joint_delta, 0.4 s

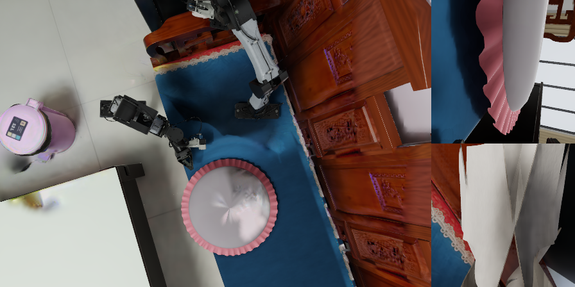R joints 35 95 122 -88 5 -49, 295 -121 344, 45 20 -87, 89 -17 42, 19. L joints -115 118 27 71 35 -79, -255 -12 40, -84 -46 -28, -24 -15 96, 55. Camera -205 -127 1319, 4 0 -100, 2 -100 0

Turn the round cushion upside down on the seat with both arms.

R591579566505522449481 L491526520507491496499
